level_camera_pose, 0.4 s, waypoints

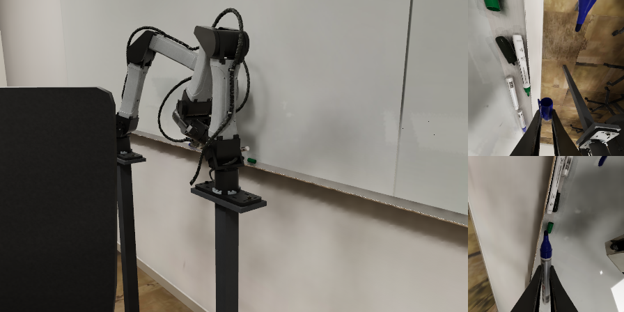R -11 265 1274, 66 50 56, 24 -85 47, 13. L -86 250 1408, 0 99 12, -70 9 -71, 17. Camera 330, 0 22 98, 100 0 0
R497566568566550556524415547013 L479563602500599512430509429017

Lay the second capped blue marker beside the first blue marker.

R488563571567537564519408533000 L470563597480598504426488433000
